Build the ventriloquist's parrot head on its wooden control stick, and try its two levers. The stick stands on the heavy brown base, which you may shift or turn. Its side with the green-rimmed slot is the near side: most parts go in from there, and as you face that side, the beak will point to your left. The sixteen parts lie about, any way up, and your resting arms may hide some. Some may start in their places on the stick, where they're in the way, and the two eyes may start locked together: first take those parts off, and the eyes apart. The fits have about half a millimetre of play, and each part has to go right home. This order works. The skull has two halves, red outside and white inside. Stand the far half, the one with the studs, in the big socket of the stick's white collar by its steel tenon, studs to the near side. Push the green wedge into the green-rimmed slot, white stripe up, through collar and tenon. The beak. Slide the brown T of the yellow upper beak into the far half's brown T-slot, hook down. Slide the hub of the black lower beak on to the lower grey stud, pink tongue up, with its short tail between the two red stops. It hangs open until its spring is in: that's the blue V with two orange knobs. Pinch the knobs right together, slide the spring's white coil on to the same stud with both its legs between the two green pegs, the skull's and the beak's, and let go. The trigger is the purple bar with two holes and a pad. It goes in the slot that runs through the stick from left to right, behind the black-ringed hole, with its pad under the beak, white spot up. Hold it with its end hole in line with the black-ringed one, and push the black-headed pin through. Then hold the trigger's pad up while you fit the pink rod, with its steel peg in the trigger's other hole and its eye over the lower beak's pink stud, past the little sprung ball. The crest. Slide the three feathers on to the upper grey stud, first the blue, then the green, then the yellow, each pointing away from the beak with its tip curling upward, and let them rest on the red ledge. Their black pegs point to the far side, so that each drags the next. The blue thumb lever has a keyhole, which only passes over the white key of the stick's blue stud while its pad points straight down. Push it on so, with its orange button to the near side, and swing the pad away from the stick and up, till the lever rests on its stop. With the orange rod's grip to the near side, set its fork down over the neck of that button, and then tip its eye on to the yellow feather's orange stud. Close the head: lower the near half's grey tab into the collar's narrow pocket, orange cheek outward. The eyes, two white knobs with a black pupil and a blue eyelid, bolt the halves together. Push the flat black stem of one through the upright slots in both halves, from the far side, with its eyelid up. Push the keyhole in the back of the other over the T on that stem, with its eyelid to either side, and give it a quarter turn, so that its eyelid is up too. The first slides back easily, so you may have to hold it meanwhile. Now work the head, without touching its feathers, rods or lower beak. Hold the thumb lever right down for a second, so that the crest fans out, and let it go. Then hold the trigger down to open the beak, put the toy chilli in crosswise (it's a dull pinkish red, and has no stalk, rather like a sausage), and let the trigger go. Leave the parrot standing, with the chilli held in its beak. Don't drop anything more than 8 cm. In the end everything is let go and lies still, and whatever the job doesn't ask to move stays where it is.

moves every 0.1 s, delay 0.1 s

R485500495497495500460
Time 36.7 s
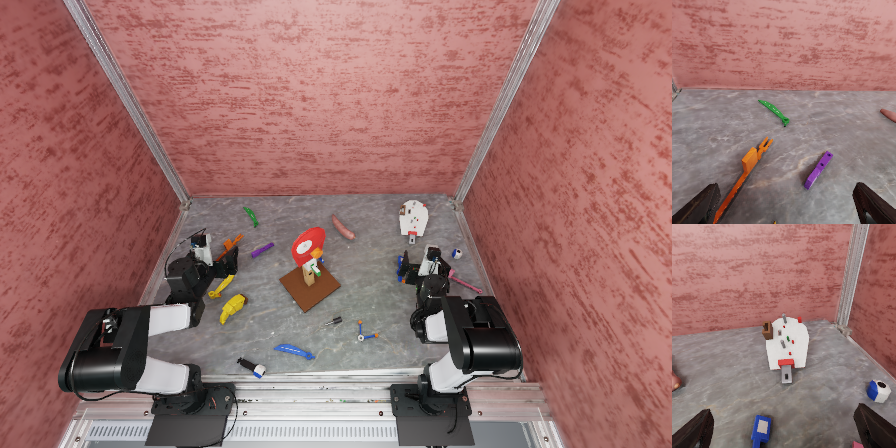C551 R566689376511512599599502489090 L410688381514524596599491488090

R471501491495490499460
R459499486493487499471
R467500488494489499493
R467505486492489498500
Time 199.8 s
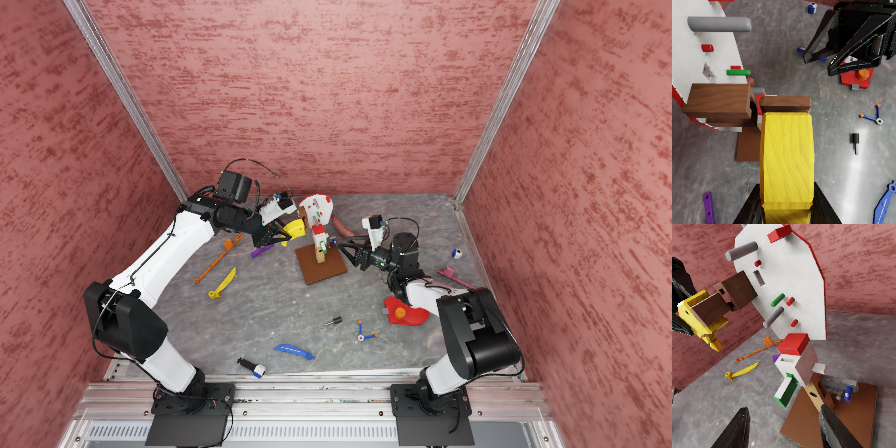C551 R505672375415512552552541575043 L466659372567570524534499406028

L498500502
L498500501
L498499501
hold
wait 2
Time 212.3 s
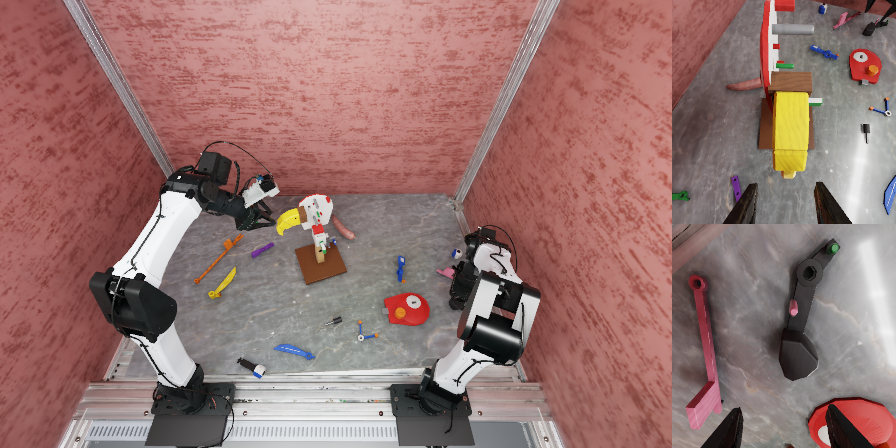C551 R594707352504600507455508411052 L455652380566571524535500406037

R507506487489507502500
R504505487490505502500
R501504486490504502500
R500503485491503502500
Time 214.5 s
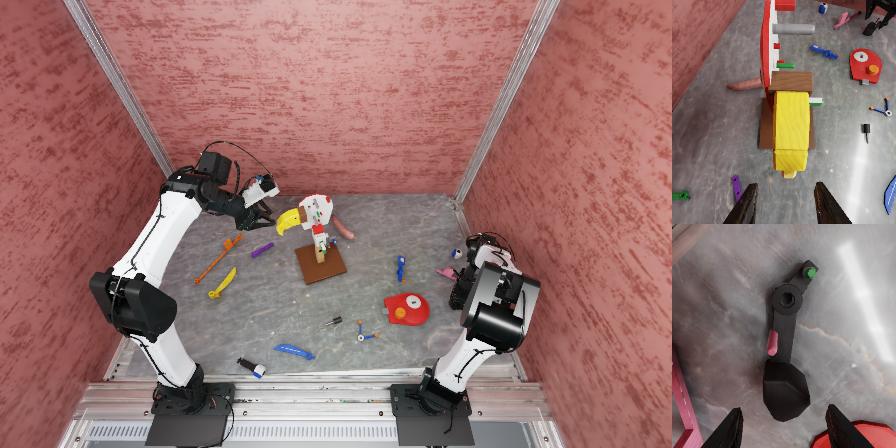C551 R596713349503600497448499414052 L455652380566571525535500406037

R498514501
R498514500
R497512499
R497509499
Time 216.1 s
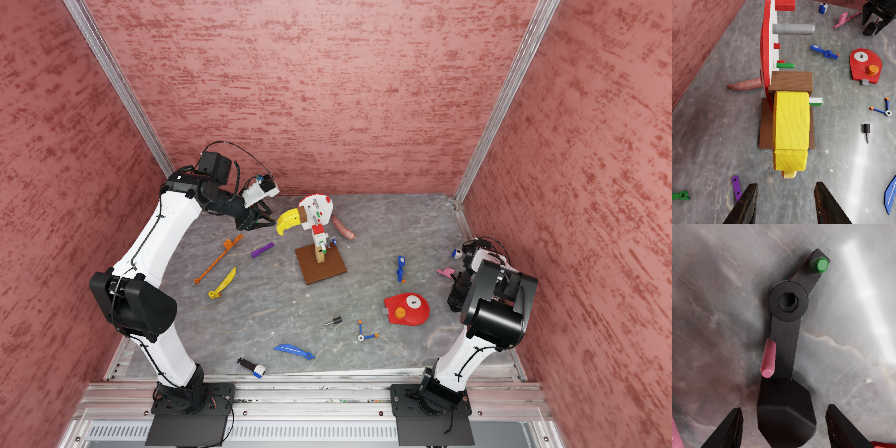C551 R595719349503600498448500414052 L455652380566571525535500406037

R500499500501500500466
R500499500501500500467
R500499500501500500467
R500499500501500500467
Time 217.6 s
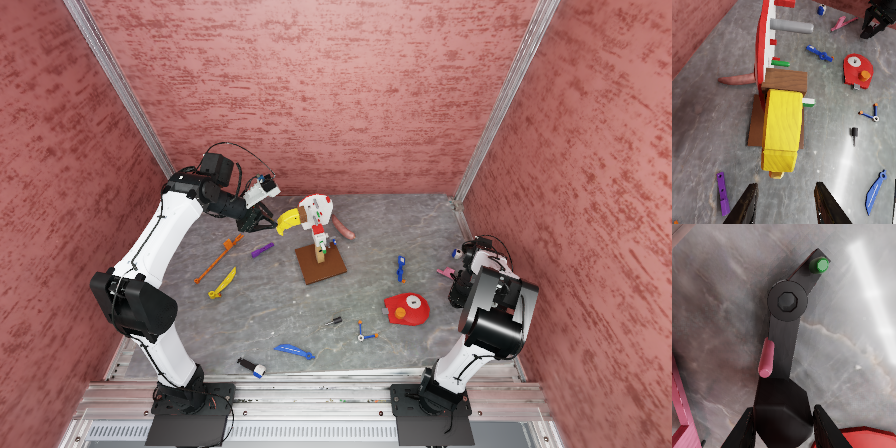C551 R594715349505600502449504414034 L456653378567571522539492408037

R480481508513492494490 L515473466480489484500
R483485512513493494490 L518480471480488485500
R486486513513494494490 L519486476480488485500
R479481513516492492490 L520493480479487486500
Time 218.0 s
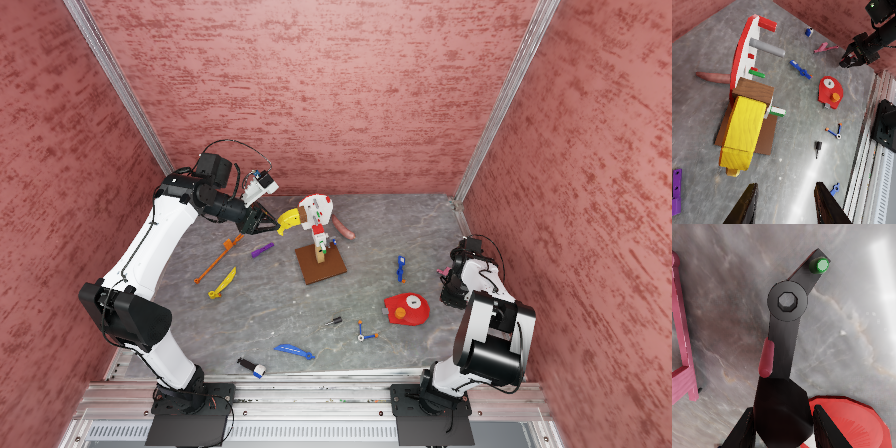C551 R586709348509599514458516411034 L460647371573566518547472416037

R471478513519491490490 L520495482479487487500
R479481511515493491490 L514494486485490490500
R479480513516494491490 L512494488488492491500
R477479515518494490490 L509494489489493492500
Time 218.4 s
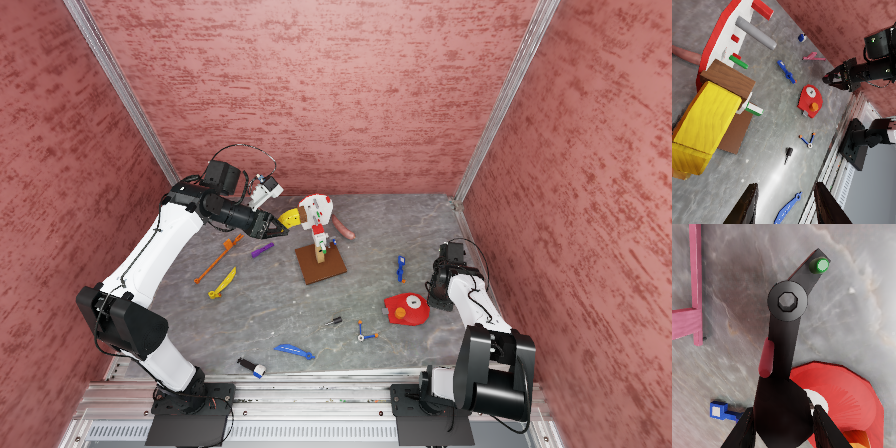C551 R575704349513595530472532410034 L466648366576563513553450432037

R481483511515496491490 L507494490492495493500
R478478514517495491490 L508495489492495494500
R477476517520496490490 L509496487491495494500
R481480514517497491490 L508495487493496494500
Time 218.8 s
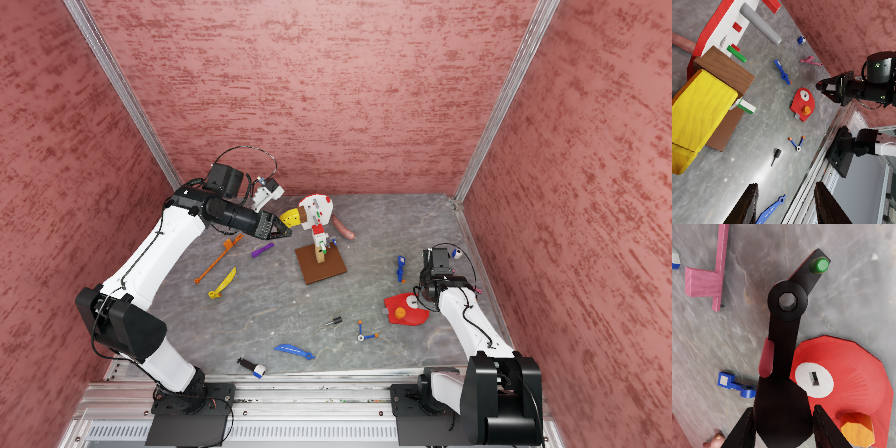C551 R567701350516589543483545413034 L468649364578562512556442441037

R477476515519497493490 L505493490496498495500
R476473518521497493490 L502492494499499496500
R478475517519497493490 L501492495500500496500
R474474517520497494490 L501492494501501496500
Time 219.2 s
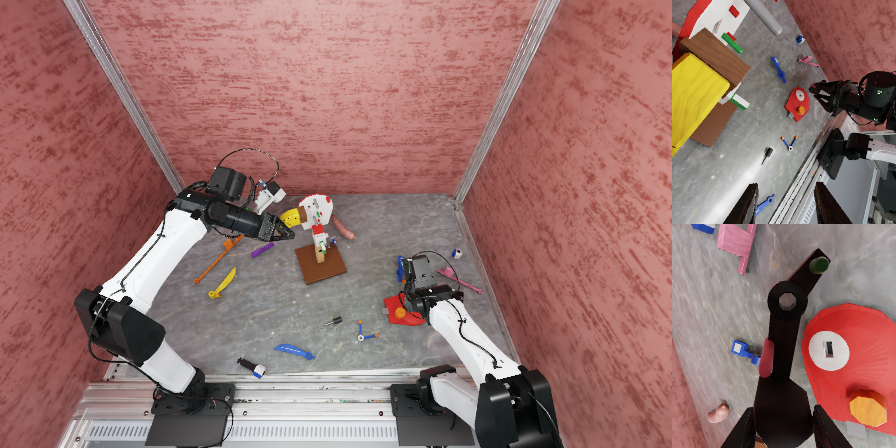C551 R557698351517581556495558418034 L470650363578561511557438446037

R473471518521497495490 L501492494501501496500
R473473516520497496490 L500493495501501497500
R471470517522497497490 L500495497
R469469517523497498490 L500499499
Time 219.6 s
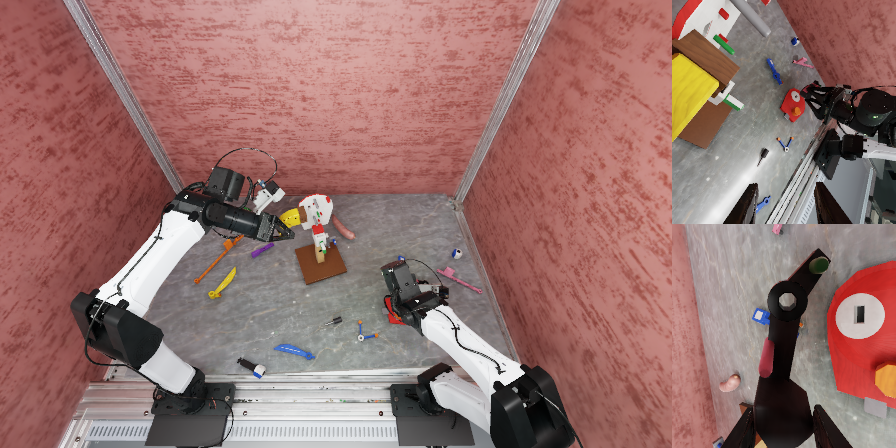C551 R547694353515572568505568427034 L470648362580559511554436445037

R469470516521496499490
R467469517521496500490
R465470517521496500490
R465472515520496499490
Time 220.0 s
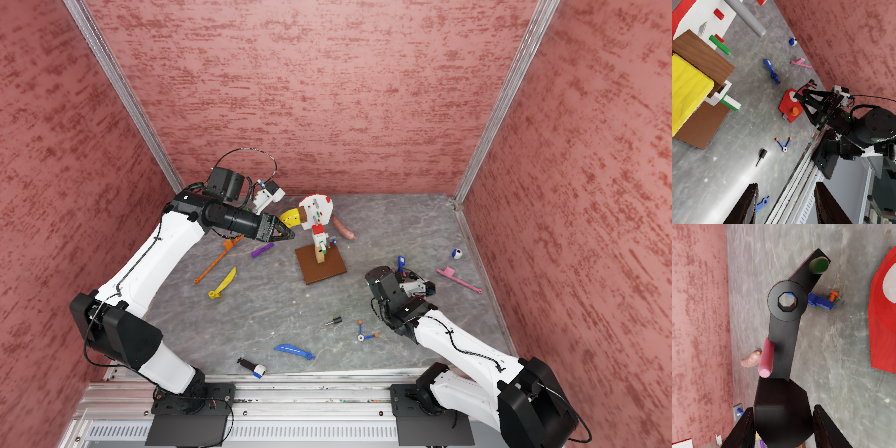C551 R537690355510561579512578438034 L470647361581558511554436445037

R464471514520495500490
R463469514521494500490
R464469513520494500490
R461469512520493500490
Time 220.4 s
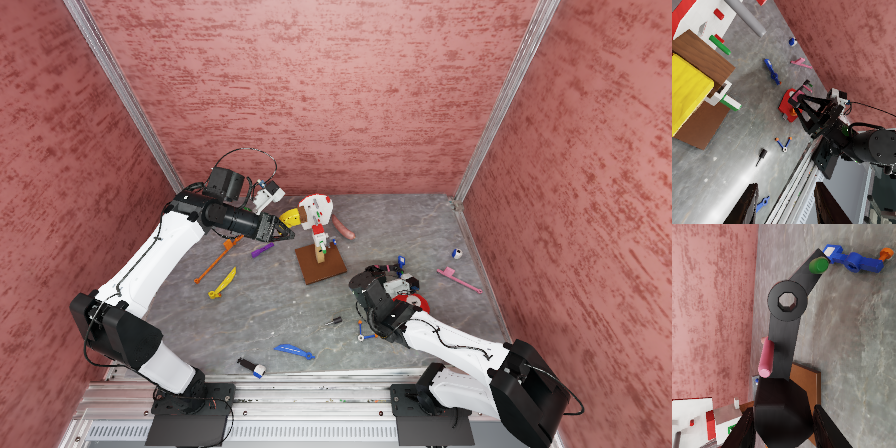C551 R524686358502548588519586453034 L470647361581558511554436445037

R459467512521493500490
R463468511520494501490
R461467510520493501490
R460465510521492501490
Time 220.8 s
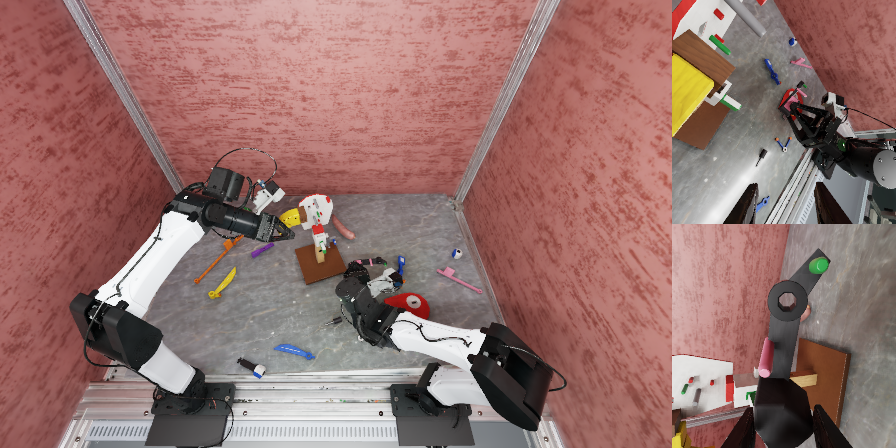C551 R512682359494535594525591468034 L470647361581558511554436445037

R463467509519492501490
R460467508519491499490
R457465508520490499490
R460467506519490499490
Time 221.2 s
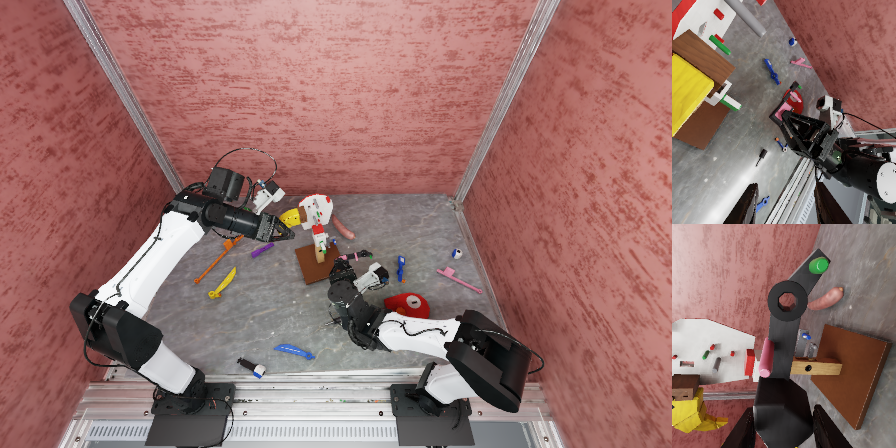C551 R501679361485523596531593483034 L470647361581558511554436445037

R456465508519489498490
R451463509520487498490
R454465508518488499490
R458475510515489495490
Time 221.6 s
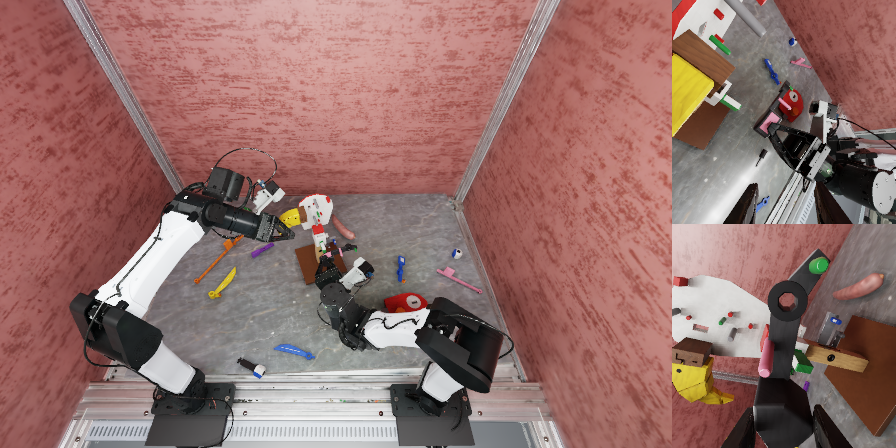C551 R491677363477513596540591497034 L470647361581558511554436445037

R464480512513491493490
R466484514511493493490
R473486512509494495490
R478485511508495497490
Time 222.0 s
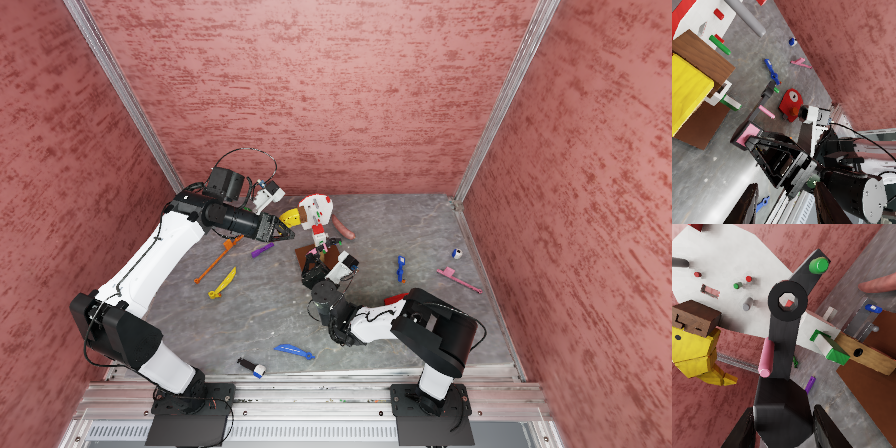C551 R483677365471509595548587507034 L470647361581558511554436445037

R481483512508496499490
R482483513507497501490
R484483513507498501490
R486484513506498502490
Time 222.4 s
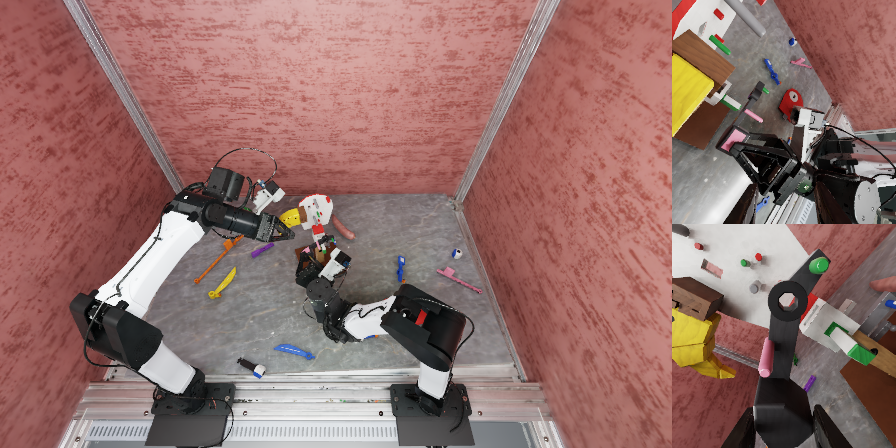C551 R478678368468508594554583511034 L470647361581558511554436445037

R486484512506498502490
R487484513506498502490
R488484511506498502490
R490484509506498503490
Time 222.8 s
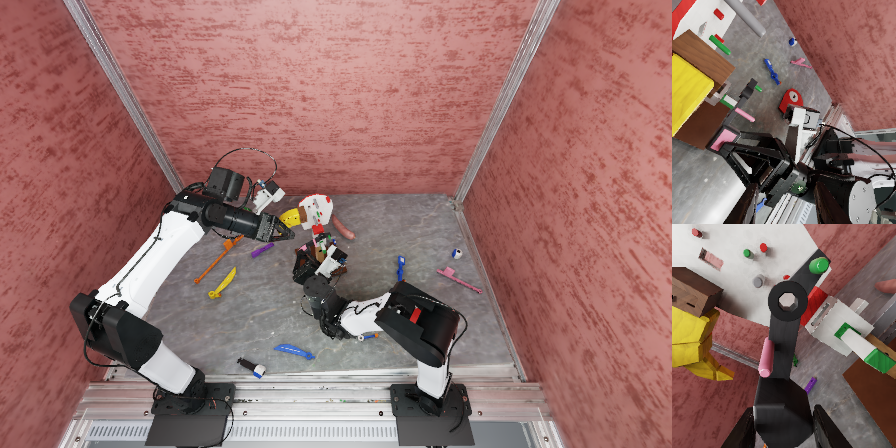C551 R476679370467508594556582512034 L470647361581558511554436445037

R491483507505499504490
R492483506505499505490
R492483506505499505490
R493484506505499504490
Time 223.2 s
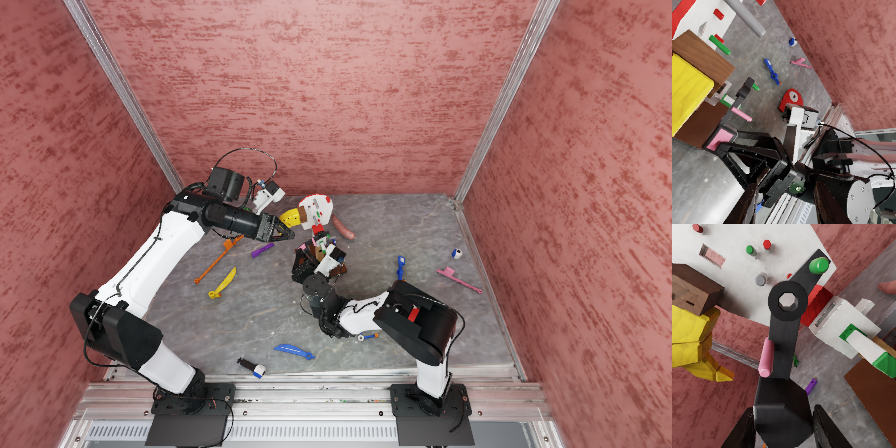C551 R475679370467508594557581513034 L470647361581558511554436445037

R493484506505499504490
R494486505504499504490
R497490503503499503490
R498495501
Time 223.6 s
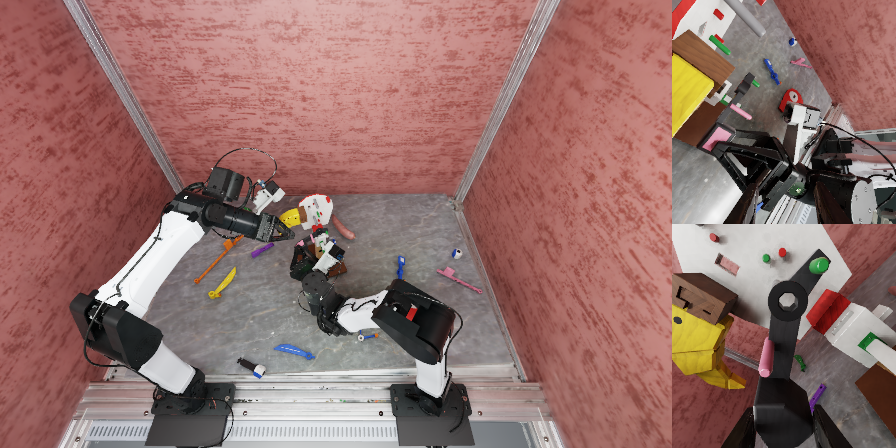C551 R474675372467503594554582516034 L470647361581558511554436445037

hold
hold
hold
hold
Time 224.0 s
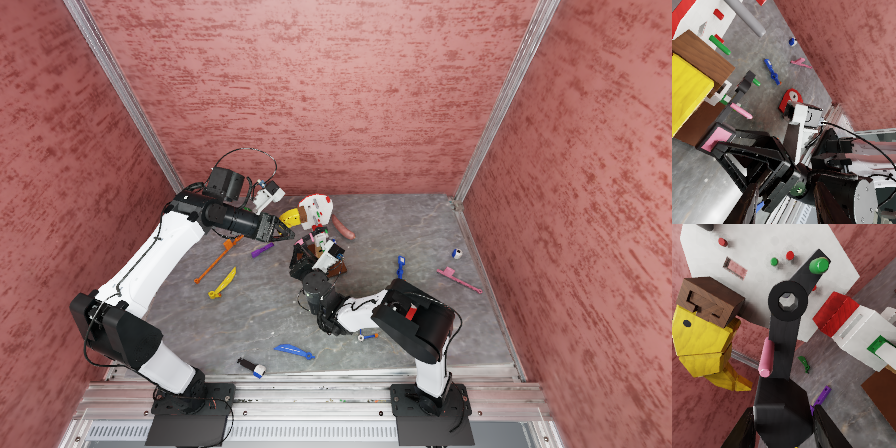C551 R473674372466502594553583517034 L470647361581558511554436445037

hold
R500500503
R500500505501500501490
R499501507
R498501507
R498500505
R498497504
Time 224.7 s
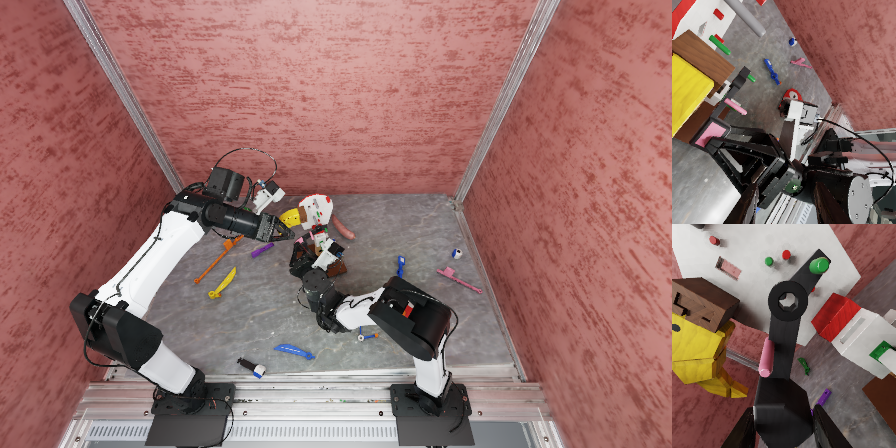C551 R473675374467502594553583517034 L470647361581558511554436445037

R499499503
hold
hold
hold
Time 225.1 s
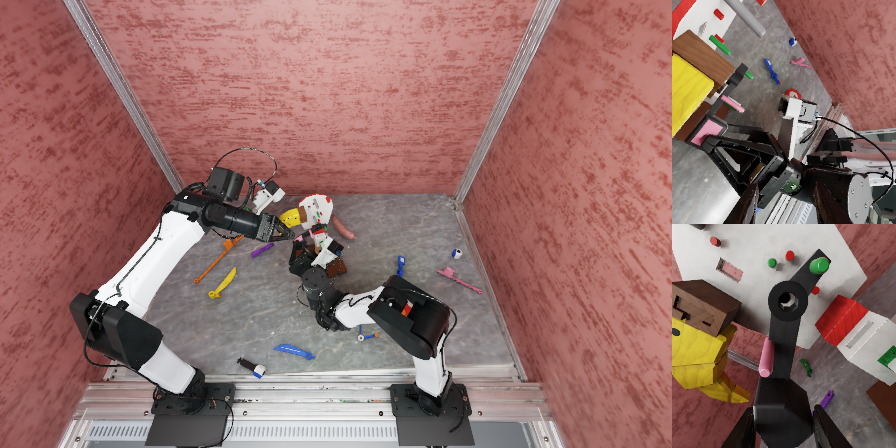C551 R473674375466501594553583518034 L470648361581558511554436445037

hold
hold
R500499500
R501499501500501500490
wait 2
R500500501
R499500501
R499500501
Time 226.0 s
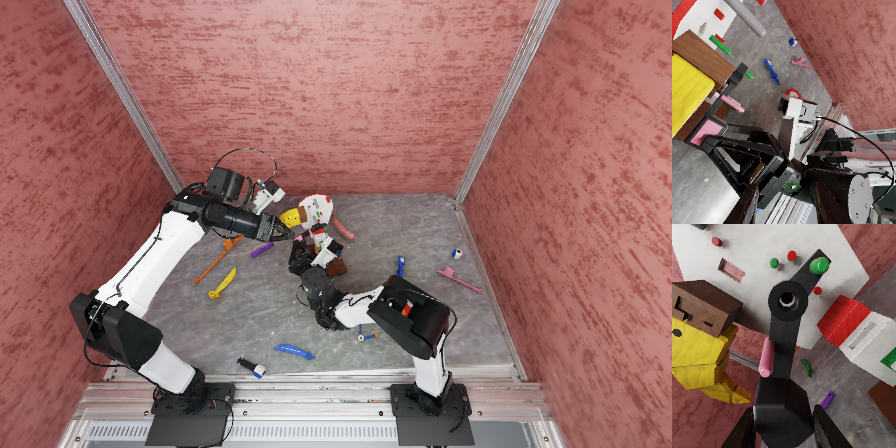C551 R472674375466501594552583518034 L470648361581558511554436445037

R499500501
R500502501
R501503501
R500504500
R500504500
R499503500
R499503500
R499503500
R500503500
R500503501
R500503501
R499503501
R499503501
R499503501
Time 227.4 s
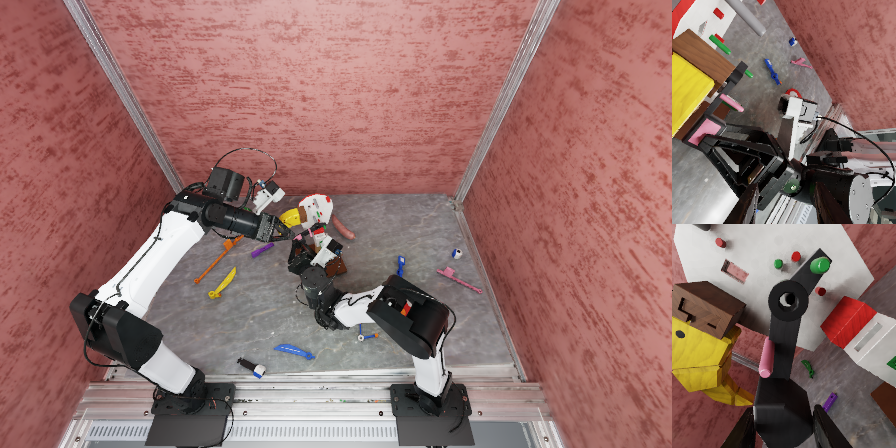C551 R472674376466500594552583519034 L470648361581558511554436445037

R500503501
R500503501
R500503501
R500503501
R500502500
R501502501
R501502500
hold
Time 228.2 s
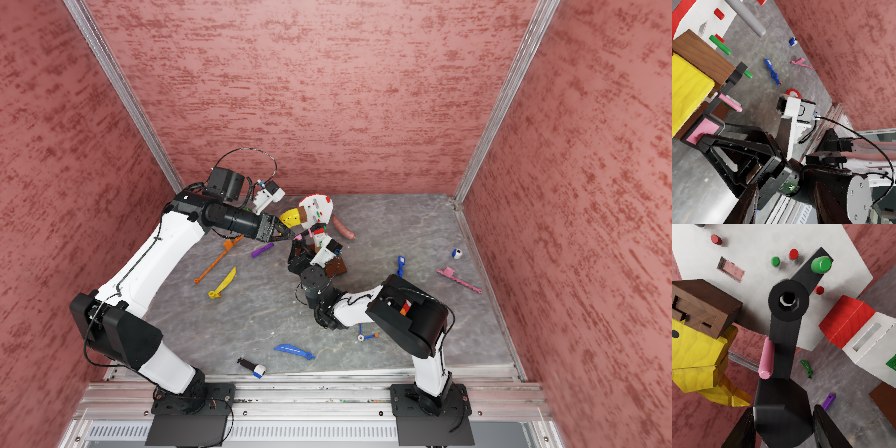C551 R472674376467501594553583518034 L470648361581558511554436445037

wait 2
R499499502500498500490
R499499505499497500490
R499499505
R498500506
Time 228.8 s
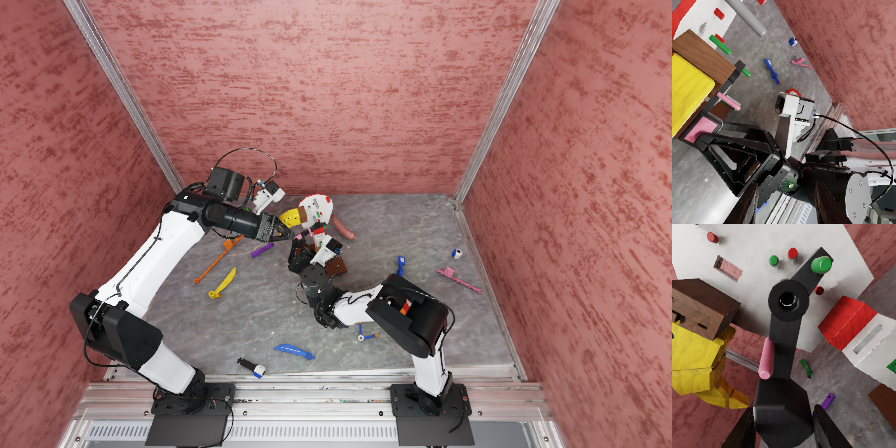C551 R472674377466501594553583518034 L470648361581558511554436445037

R497500506
R498500506
R497500507
R497500507
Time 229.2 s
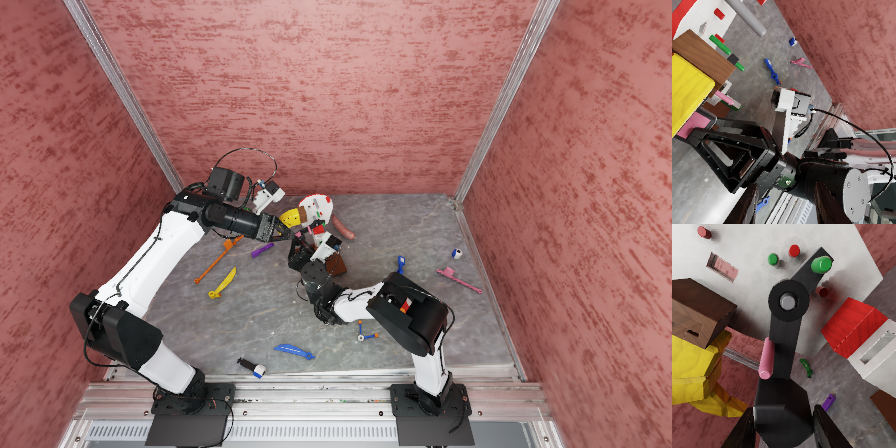C551 R471674379465502594553583518034 L470648361581558511554436445037

R497500506
R498500507
R498500507
R498500507
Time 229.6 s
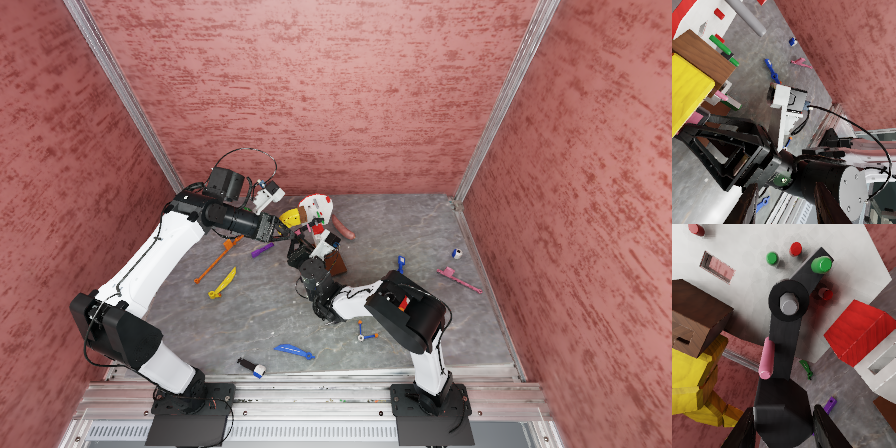C551 R471674380465502594553583518034 L470648361581558511554436445037

R498500507
R497500507
R497500506
R498500505
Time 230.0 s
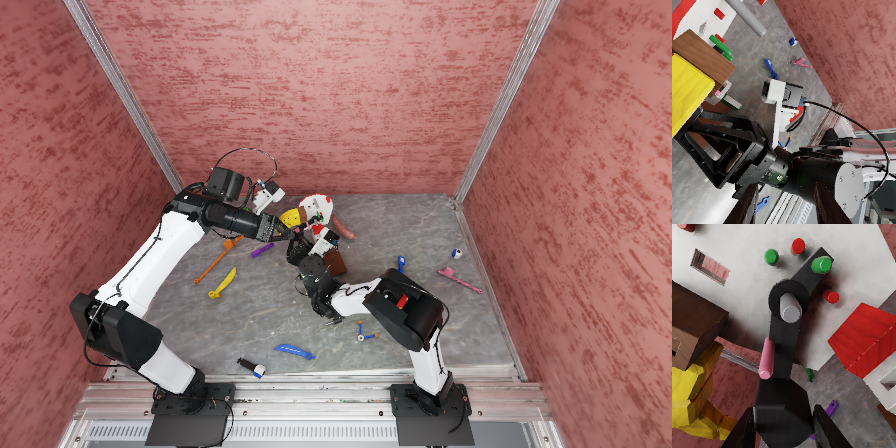C551 R470674383465502594553583518034 L470648361581558511554436445037

R499500504
R499500503
R499500502
hold
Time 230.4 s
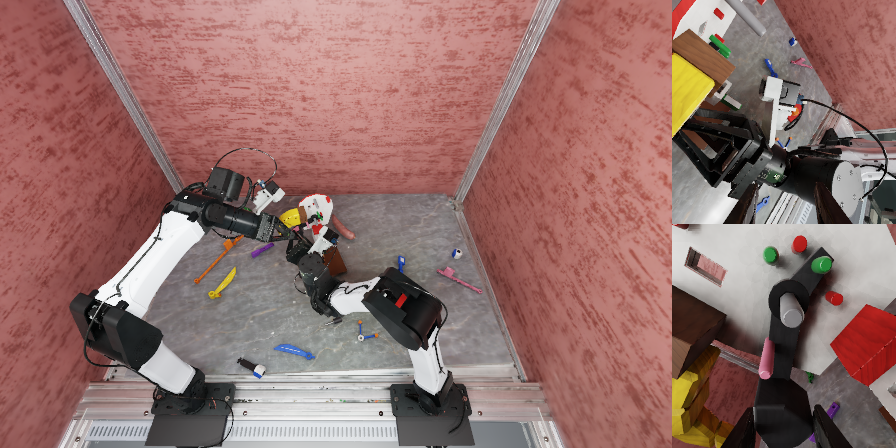C551 R469674384465503594553583518034 L470648361581558511554436445037

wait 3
R499500500500500500540
R498500498500500500540
R498500498500500500536
R499499497500500500505
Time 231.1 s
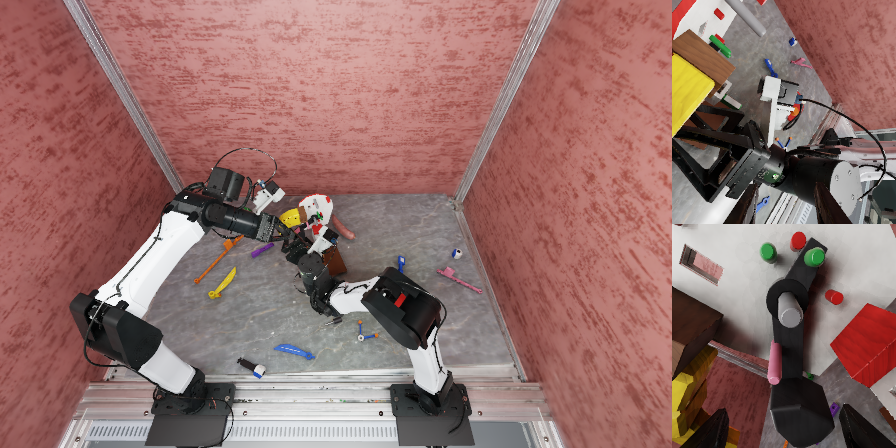C551 R469675384465503594553583518072 L470648361581558511554436445037

R505504486498501498500
R511509476496502496500
R514514471493502493500
R514512469492501493500
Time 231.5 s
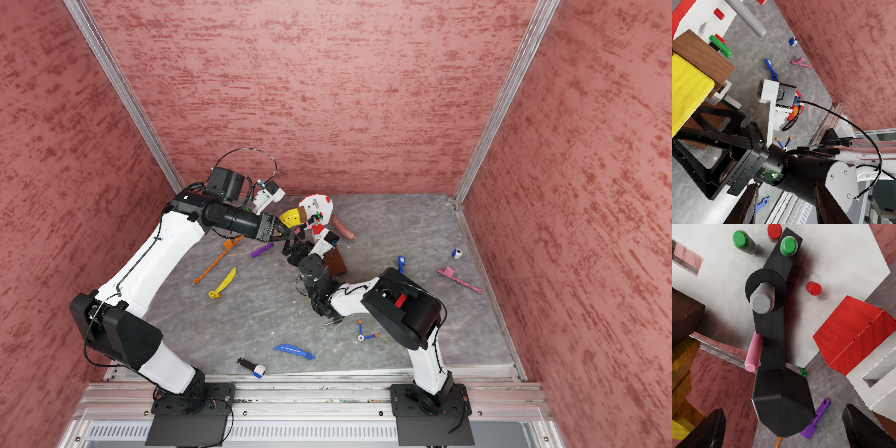C551 R471679382466507594556581514075 L470648361581558511554436445037

R512506471492500494500
R513508473491500493500
R515513472489500492500
R516515472487500492500
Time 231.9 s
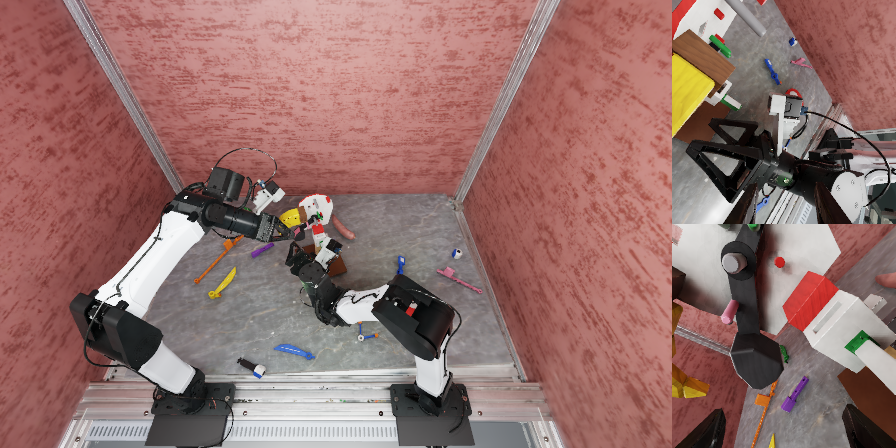C551 R473683375465518592562578508075 L470648361580558511554436445037

R517516471486500492500
R518517471485500492500
R518516470485499493500
R518516470484498494500
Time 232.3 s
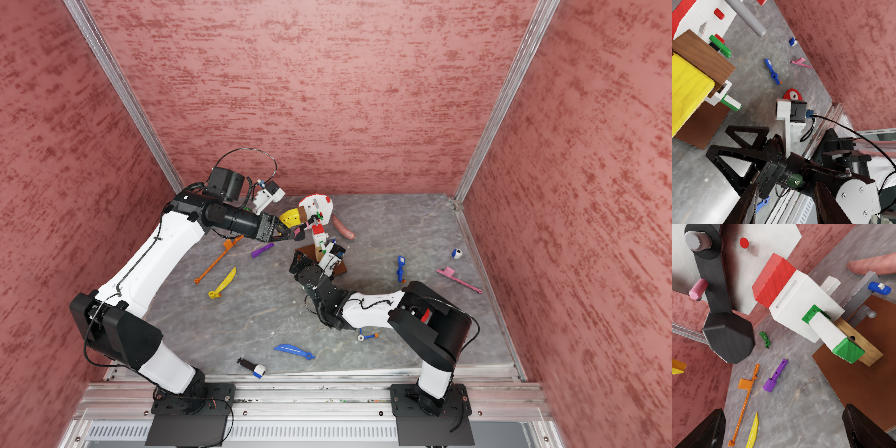C551 R477686369467532589567574498075 L470648361580558511554436445037

R518515470484498495500
R518514471484498495500
R521515466481498496500
R525516461477498496500
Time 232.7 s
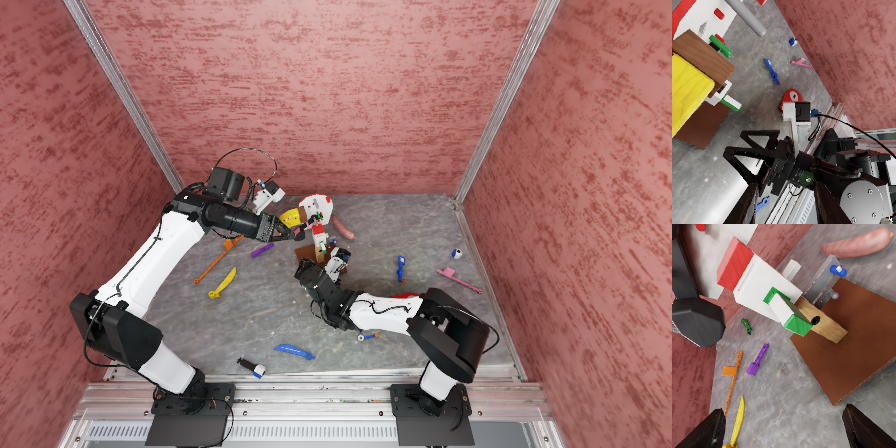C551 R482689363468546583570571487075 L470648361580558511554436445037

R528516458474498497500
R529517458472498497500
R530518459471499497500
R530517462471499497500
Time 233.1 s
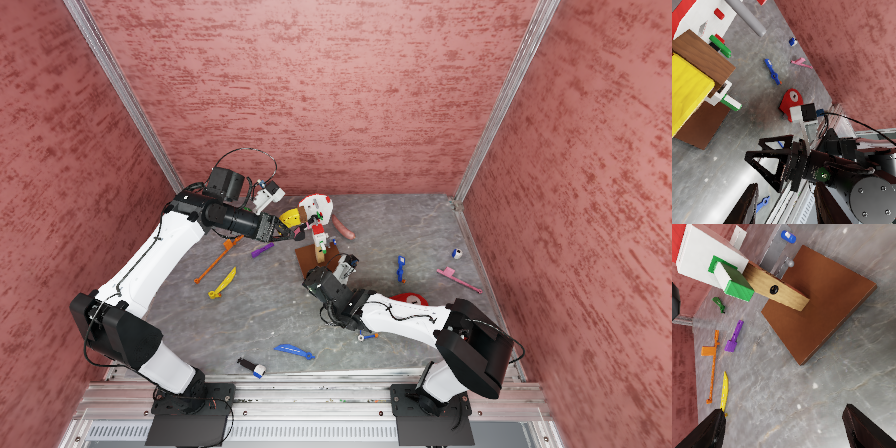C551 R487692355467562571571566475075 L470648361580558511554436445037

R529513464472500498500
R528510465473499498500
R528510465473499498500
R528510465473499497500
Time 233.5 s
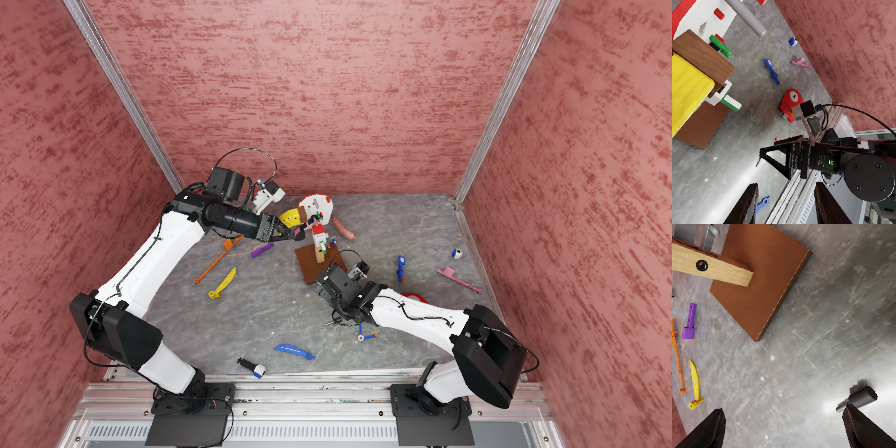C551 R496697345470582548572553455075 L470648361580558511554436445037

R529510465474498497500
R529510466474498497500
R530510467474498497500
R530510468475497496500
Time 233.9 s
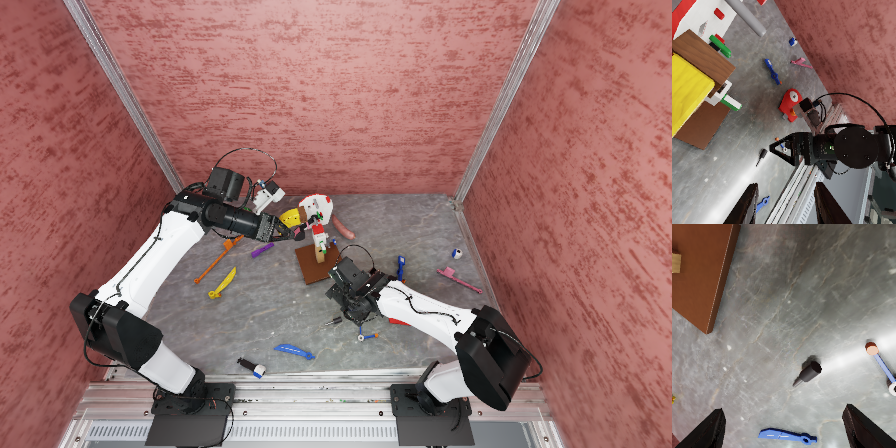C551 R505701338473593526572537441075 L470648361580558511554436445037

R530512469475496495500
R532516469474495494500
R532517476477495494500
R529515481481494495500
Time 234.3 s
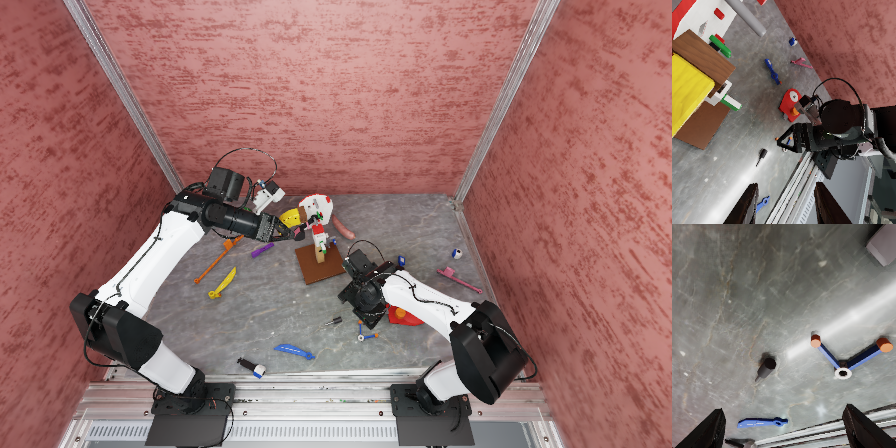C551 R514705334476597504572520433075 L470648361580558511554436445037

R523511486486494496500
R518508487489494497500
R515507488491494497500
R514506489492495497500
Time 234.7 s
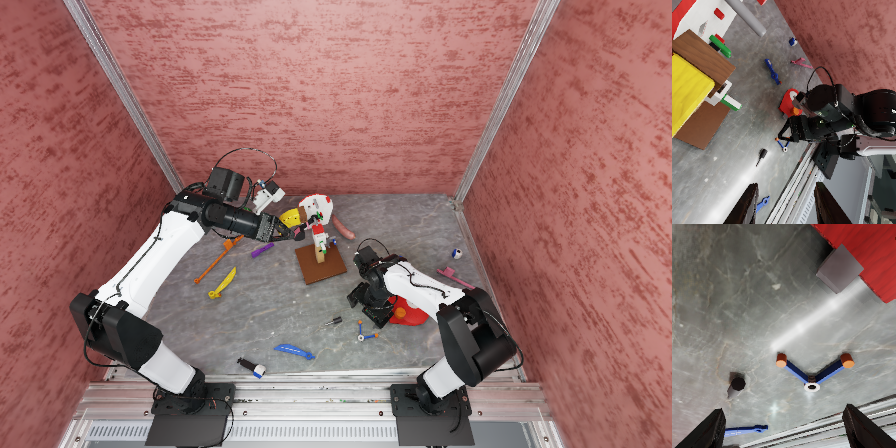C551 R520709333479598492573510432075 L470648361580558511554436445037

R513505490492495497500
R512504490493496498500
R511504490493496498500
R511503489493496498500
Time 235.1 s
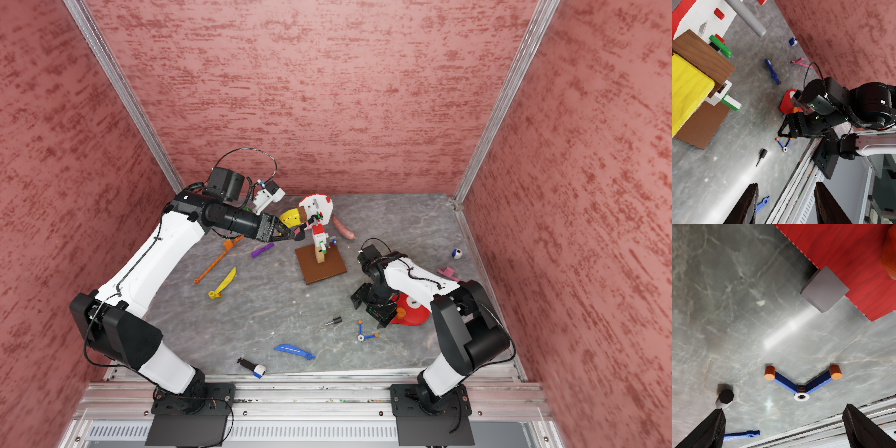C551 R523711333481597486574505433075 L470648361580558511554436445037

R510503489493496498500
R508501489494496498500
R506500488496497498500
R504498488496497498500
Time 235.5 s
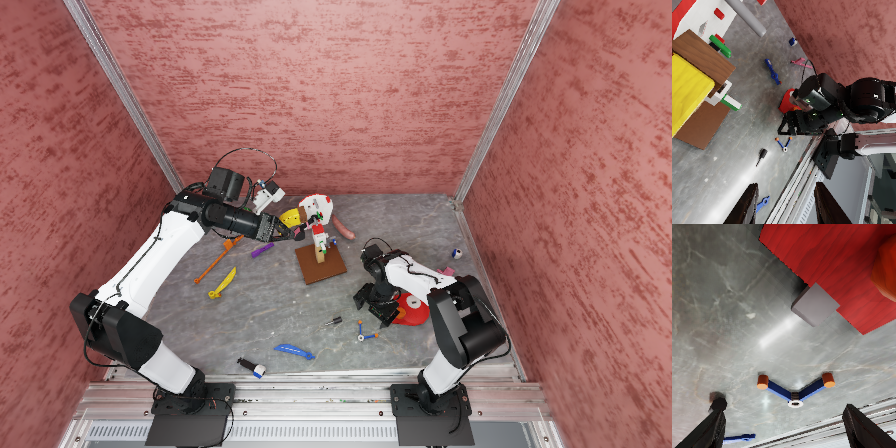C551 R525712334482597483575502433075 L470648361580558511554436445037

R504498488496497498500
R504498488496497498500
R504499488497497498500
R504499489497498499500
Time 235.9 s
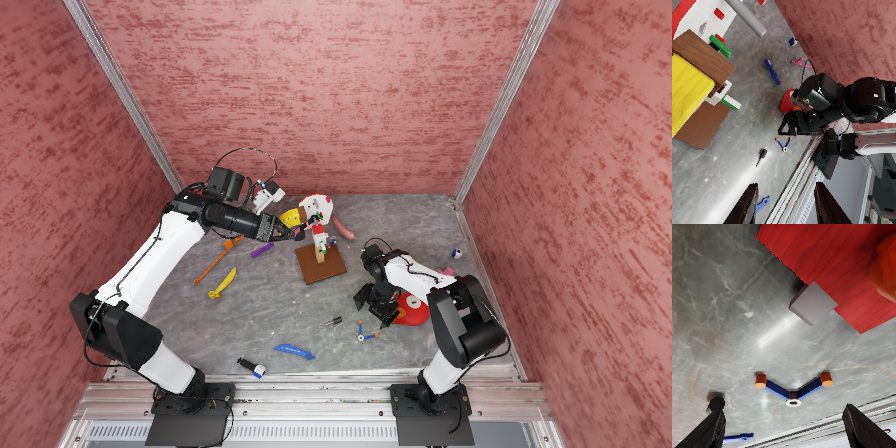C551 R525712333482597482575502434075 L470648361580558511554436445037

R503499492
R503499494
R502500496
R501500497
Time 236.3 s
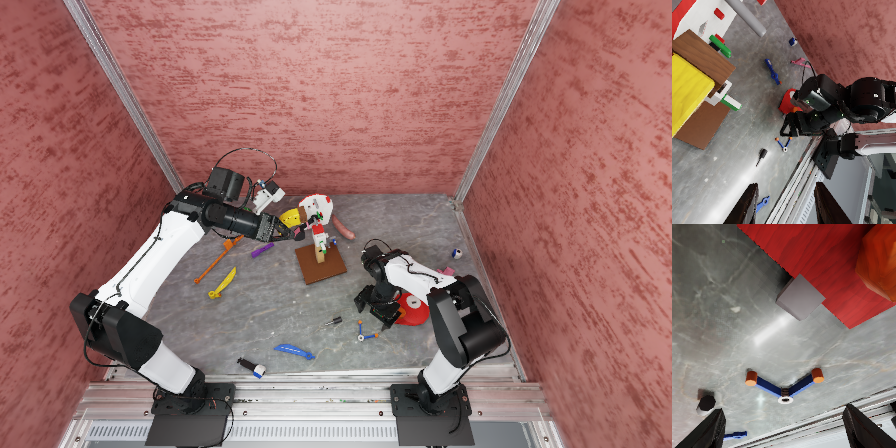C551 R526712331484596479576499435075 L470648361580558511554436445037

hold
hold
hold
hold
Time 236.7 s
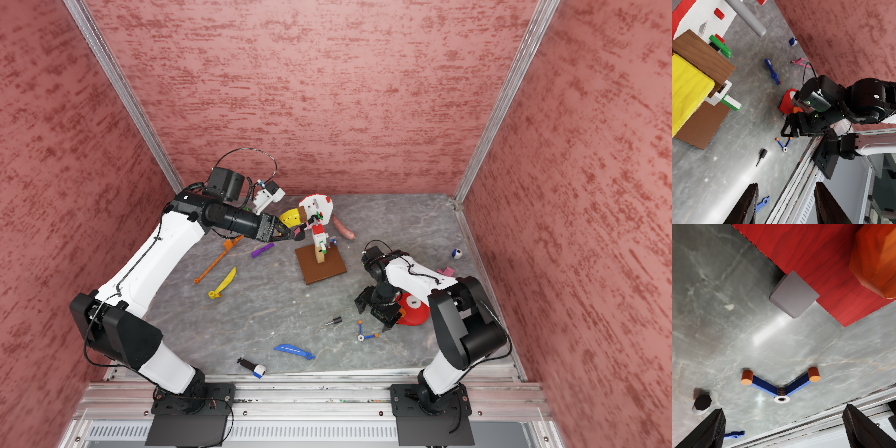C551 R526712331484596479576499435075 L470648361580558511554436445037

hold
hold
R500500501500500500515
R500500501500500500515
R500500501500500500509
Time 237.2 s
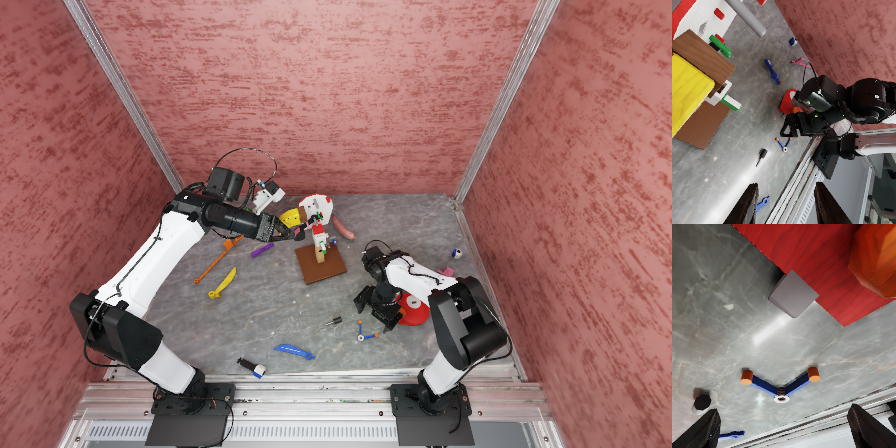C551 R526712331484596479576499435082 L470648361580558511554436445037

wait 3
R495507498
R492514495501500501500
R493515495
R492516495
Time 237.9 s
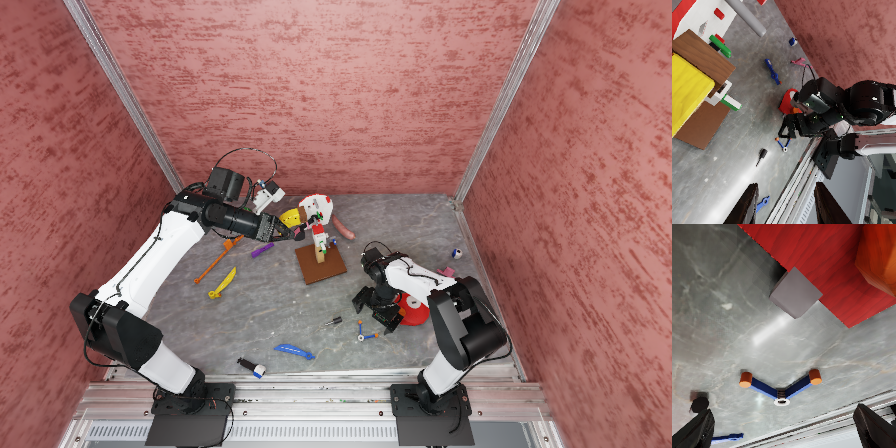C551 R526714330484596479577499436090 L470648361580558511554436445037

R492514500
R492515500
R494513499
R495513499
